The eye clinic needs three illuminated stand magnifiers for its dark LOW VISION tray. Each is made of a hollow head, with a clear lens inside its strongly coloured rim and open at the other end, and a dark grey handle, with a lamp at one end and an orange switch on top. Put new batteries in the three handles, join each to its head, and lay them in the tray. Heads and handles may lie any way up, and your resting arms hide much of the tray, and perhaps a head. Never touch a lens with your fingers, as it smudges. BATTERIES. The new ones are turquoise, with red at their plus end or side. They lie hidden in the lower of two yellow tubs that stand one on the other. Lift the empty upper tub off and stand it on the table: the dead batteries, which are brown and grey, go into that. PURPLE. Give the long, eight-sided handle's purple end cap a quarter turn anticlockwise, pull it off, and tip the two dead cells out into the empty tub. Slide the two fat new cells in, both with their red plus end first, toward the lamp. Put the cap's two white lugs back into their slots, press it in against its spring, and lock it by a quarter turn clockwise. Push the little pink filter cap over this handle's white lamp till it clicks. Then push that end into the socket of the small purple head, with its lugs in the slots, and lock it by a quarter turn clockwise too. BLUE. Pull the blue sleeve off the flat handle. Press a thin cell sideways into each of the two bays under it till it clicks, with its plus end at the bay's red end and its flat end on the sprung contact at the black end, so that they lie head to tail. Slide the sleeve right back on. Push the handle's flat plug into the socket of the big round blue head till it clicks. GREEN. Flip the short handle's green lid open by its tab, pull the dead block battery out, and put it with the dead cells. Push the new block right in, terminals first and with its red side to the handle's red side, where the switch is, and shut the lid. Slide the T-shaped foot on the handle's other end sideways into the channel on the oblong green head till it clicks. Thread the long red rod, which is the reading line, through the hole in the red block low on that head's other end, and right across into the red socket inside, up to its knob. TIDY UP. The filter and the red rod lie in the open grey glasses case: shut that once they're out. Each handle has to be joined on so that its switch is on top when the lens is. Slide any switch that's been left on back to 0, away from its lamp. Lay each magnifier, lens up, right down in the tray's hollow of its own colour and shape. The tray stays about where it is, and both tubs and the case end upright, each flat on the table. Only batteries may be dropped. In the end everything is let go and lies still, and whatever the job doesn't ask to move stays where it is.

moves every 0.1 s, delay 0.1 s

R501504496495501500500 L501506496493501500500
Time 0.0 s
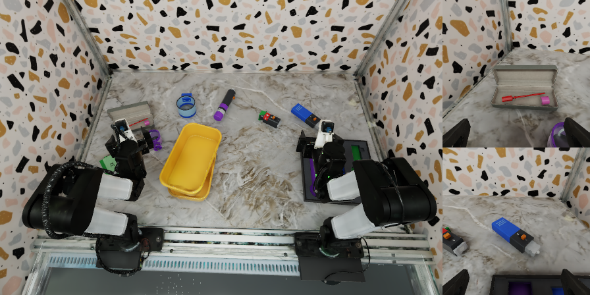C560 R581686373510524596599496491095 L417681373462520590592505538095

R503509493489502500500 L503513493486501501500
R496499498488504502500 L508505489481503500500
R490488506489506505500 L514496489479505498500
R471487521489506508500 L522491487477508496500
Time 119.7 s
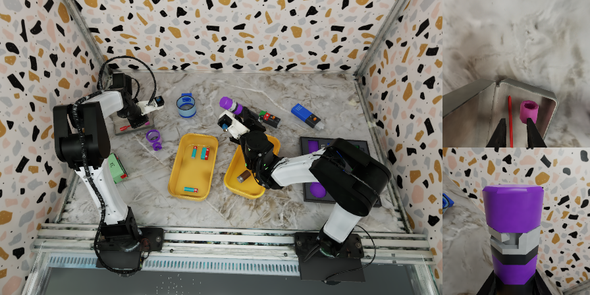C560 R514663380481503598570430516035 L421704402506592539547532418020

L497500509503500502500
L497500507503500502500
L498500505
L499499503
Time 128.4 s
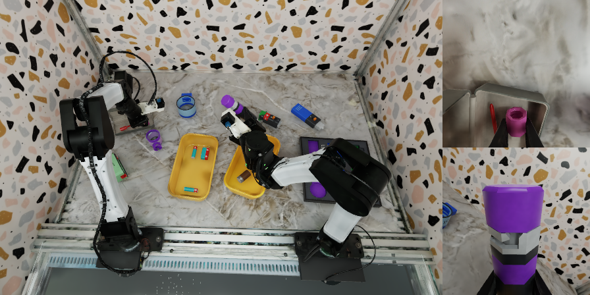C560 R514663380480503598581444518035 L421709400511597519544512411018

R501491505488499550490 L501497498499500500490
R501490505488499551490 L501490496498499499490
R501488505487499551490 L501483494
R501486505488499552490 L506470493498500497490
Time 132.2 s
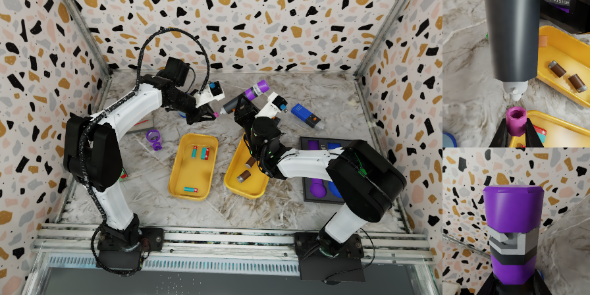C560 R516653385480499598553584512035 L493669378568572513522497402018

L504501501
L502502500
L501504499
L500505499
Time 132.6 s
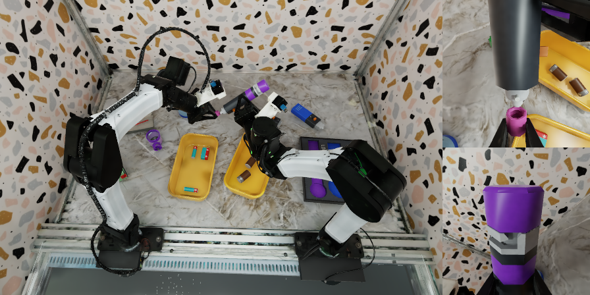C560 R516653385480499598553584512035 L494668379569570515523498403018

L500505498
L501504499499499502490
L503503499
L504502500
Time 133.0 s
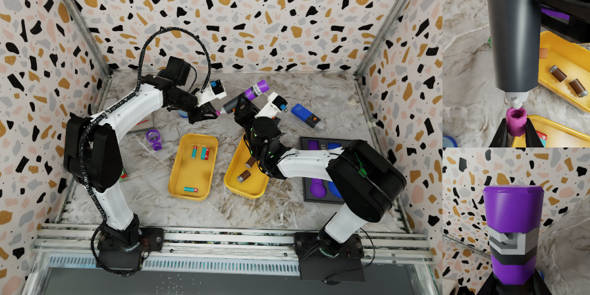C560 R516653385480498598553584512035 L495668378570570514523498403018

L503501501
L502501502
L501501503
L501501503
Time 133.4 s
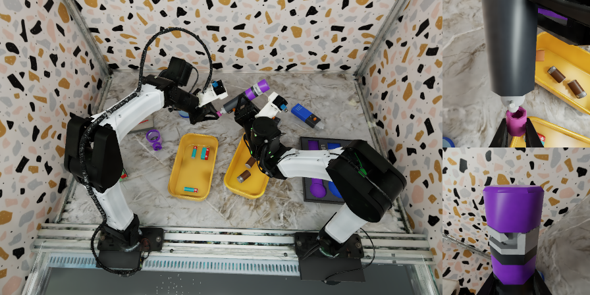C560 R516653385480498598553584512035 L496668378569571514523497403018

L501501503
L501501503
R500502500 L501502502
R500503500 L501503502
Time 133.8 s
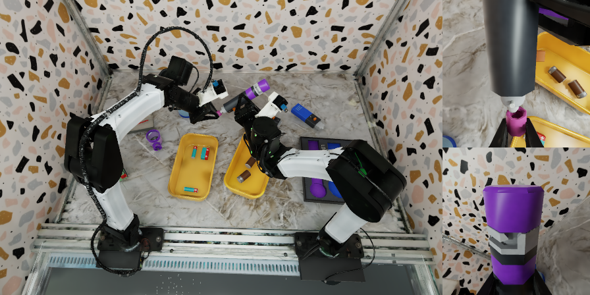C560 R517652385481498598552584512035 L496667378569571515523498403018

R499503500 L501503502
R499503499 L501503502
R499503499 L501503501
R499503500 L501503501
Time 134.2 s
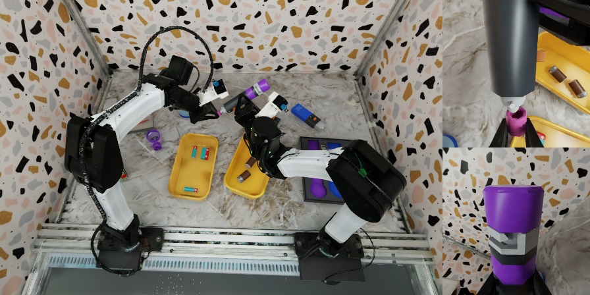C560 R517652385481497598552584513035 L496667378568572515524498403018

R500503500 L500503501
R500503500 L500502501
R500503500
R500502500
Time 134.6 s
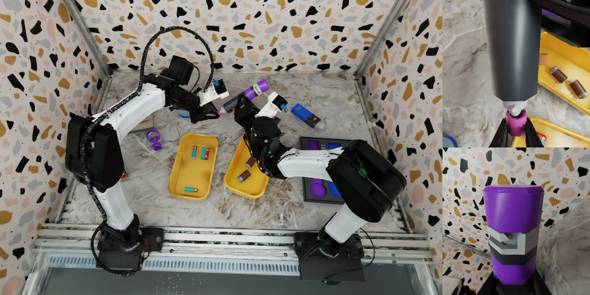C560 R516653385480498598552584513035 L496667379568572515524498403018

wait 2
L500500500
hold
R500501499 L502498501500500501490
R500502499 L504496501501500501490
R498503499499500499490 L505494502502500500490
R497505498499499499490 L506492502503500499490
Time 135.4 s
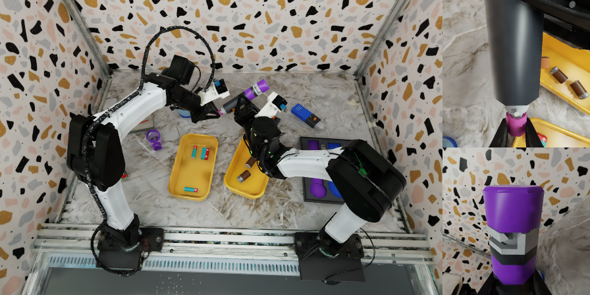C560 R516653385480498598553584512035 L497668379568572515523498403018

R495507497498498498490 L507490502503501497490
R493509496498497498490 L508487503504501497490
R491510496497496497490 L509486503505501496490
R490512495497495497490 L511483504506502495490
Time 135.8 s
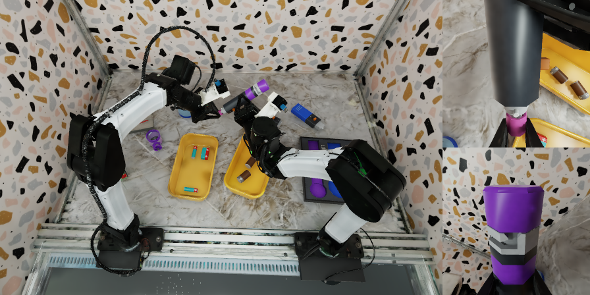C560 R516653385480498598553584512035 L497668379568572515524498403018

R488515494496494496490 L512482504506502494490
R487516494496494496490 L512480505507503494490
R485518493495493495490 L514477505508503493490
R483520492495492494490 L516475506509504492490
R481522492494491494490 L517472507509504491490
R481523492494491494490 L518472507510504491490
R480525491493490493490 L519470507510505490490
R500500500500500500490 L500500500500500500490
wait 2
R499501499
L501499500500500500515
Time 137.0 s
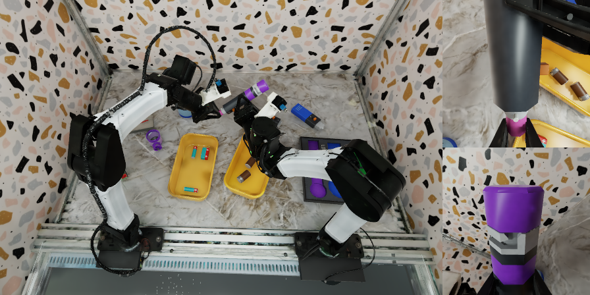C560 R516653385480499598553584512035 L498668379568572515524498403018

L501499500500500500515
L499499499500500500512
L498501498
L491498495497500501500
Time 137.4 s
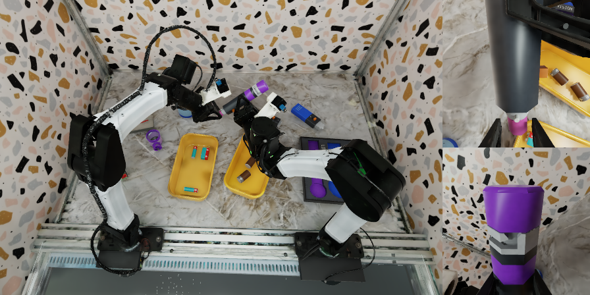C560 R516654385479500598553584512035 L498667379568572515524498403031

L484495491496499502500
L469495492492494506507
L457495493489489509507
L440503500484479516512
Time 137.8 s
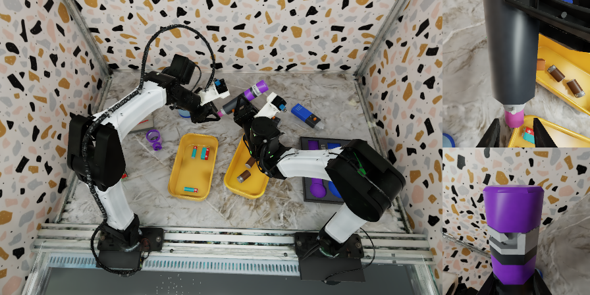C560 R516654385479500598553584512035 L495667378566574513526494403036

L430515503479472522508
L424527501475468526511
L421538498471466529507
L418543490469465530511
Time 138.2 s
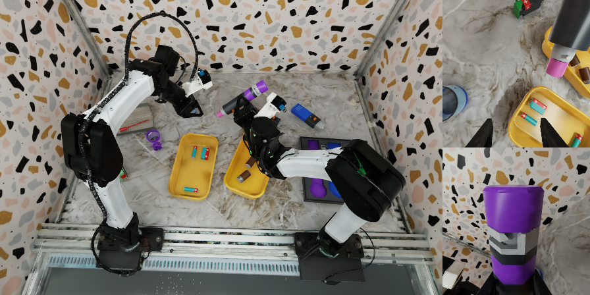C560 R516654385479500598553584512035 L478668384549586517550488414050

L417538484469465531508
L416529479471467531512
L417522476472468531508
L422519475475472529507
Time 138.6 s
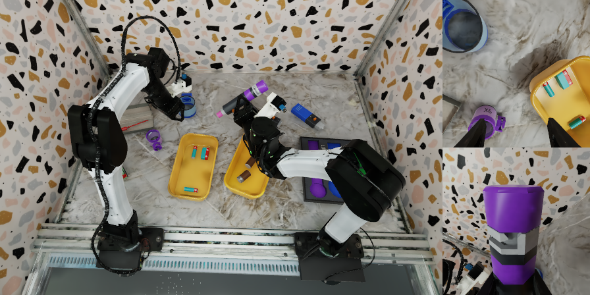C560 R516654385479500598553584512035 L457678386521598506577488438065

L427519474477474527500
L444520477481481521500
L458522480486487515500
L474519481489493510500
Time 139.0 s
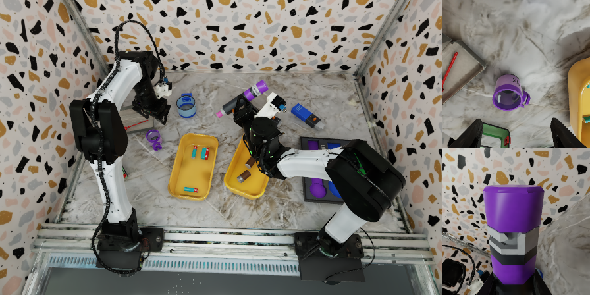C560 R516654385479499598553584512035 L440684386500600494591497459069

L483517480490497506500
L487514481491498505500
L488511482491498505500
L488508483492498505500
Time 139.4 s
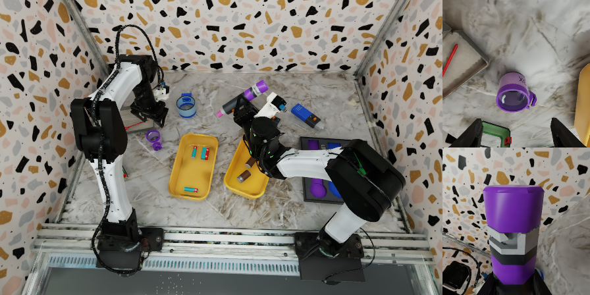C560 R516654385479499598553584512035 L437687385498600492592499462069

L488507483492498505500
L488507483492498504500
L488507483492499504500
L490506484492499504500
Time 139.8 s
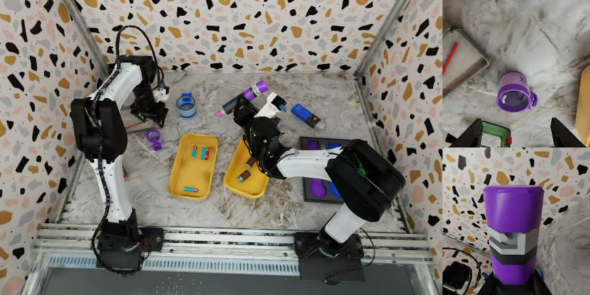C560 R516654385479499598553584512035 L437688384497600491593500462069

L492503488494499503500
L496502492496500502500
L499501495
L500500497
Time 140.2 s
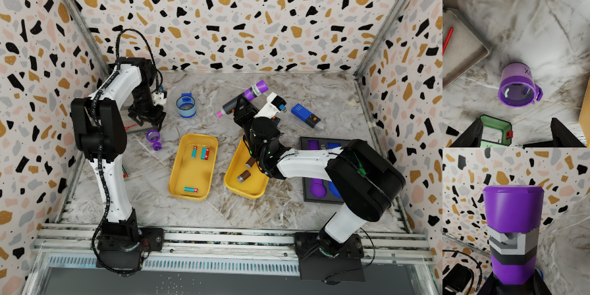C560 R516654385479499598553584512035 L434689381493599486593501463069

hold
hold
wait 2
L501505504502500499500
L501511508504500500500
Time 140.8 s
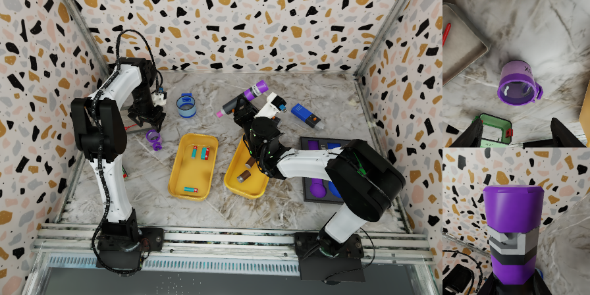C560 R516654385479499598553584512035 L434689381493599485593501463069

L500523509505500500500
L500531510506500500500
L500533507505500500500
L500530507504500500500
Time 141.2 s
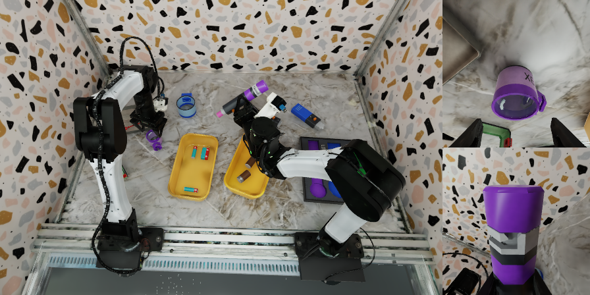C560 R516654385479499598553584512035 L434697379493598484593501463069

L500521507503500500500
L500514505502500500500
L500507505
L500503505
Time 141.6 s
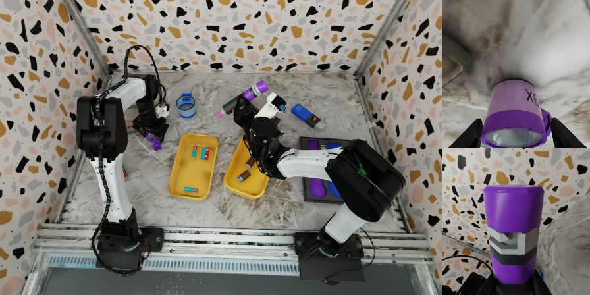C560 R516654385479499598553584512035 L434703378493598483593500463069

L500501506
L500501505
L500501504
L500501503
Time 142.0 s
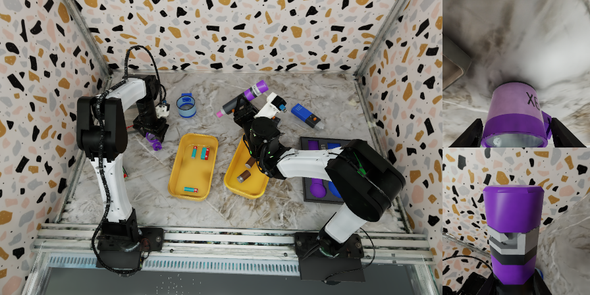C560 R516654385479499598553584512035 L434704379493599485593501463069

hold
hold
hold
hold
